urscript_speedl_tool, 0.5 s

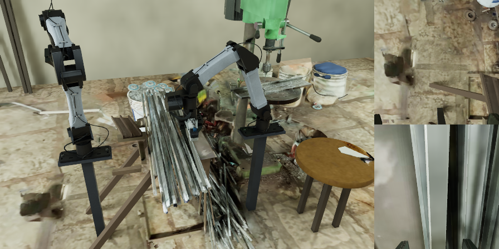R 14 696 1095, 1 100 0, -98 1 -18, 45. L -528 434 1272, -11 87 47, 97 -2 26, 92. Camera 686, 0 50 86, 100 0 0

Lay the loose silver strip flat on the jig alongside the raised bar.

speedl(in_tool([0.002, 0.003, 0.008, -0.01, 0.01, -0.01]), a=5) # right
rq_move(132) # right
speedl(in_tool([0.000, 0.000, 0.000, 0.00, 0.00, 0.00]), a=5) # left
rq_move(0) # left
